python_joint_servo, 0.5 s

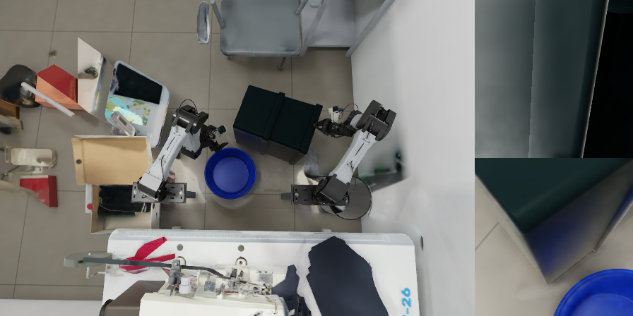R joints 156 182 62 73 25 23, -303 -92 424, -38 64 -66, 85 53 2, 89. L joints 147 176 94 -14 -47 -18, -367 405 439, -34 -65 -69, 16 68 -72, 21. Camera 18 -6 1705, -16 0 -99, -2 100 0
right.servo_j([2.716, 3.185, 1.086, 1.276, 0.436, 0.405])
right.gripper.move(0.089)
left.servo_j([2.562, 3.072, 1.647, -0.251, -0.813, -0.315])
left.gripper.move(0.021)

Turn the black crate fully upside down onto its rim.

left.servo_j([2.495, 3.128, 1.734, -0.309, -0.744, -0.359])
left.gripper.move(0.060)
